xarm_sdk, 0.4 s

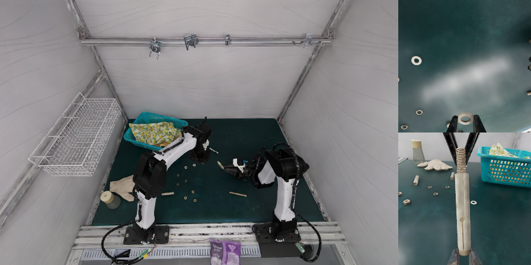R 305 -91 58, 16 98 -10, 99 -15 7, 10. L 316 36 120, 2 -21 -98, -32 -93 19, 14. Camera -126 68 882, 65 -2 -76, -2 -100 1
right.set_servo_cartesian([304.9, -90.5, 58.2, 144.8, -83.2, 116.3])
right.set_gripper_position(93)
left.set_servo_cartesian([315.8, 35.7, 119.8, 168.8, -4.9, -18.0])
left.set_gripper_position(129)

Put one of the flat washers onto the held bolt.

right.set_servo_cartesian([305.0, -90.6, 58.4, 143.7, -83.1, 117.3])
right.set_gripper_position(0)
left.set_servo_cartesian([303.8, -9.2, 169.3, 159.9, -10.3, -19.8])
left.set_gripper_position(0)
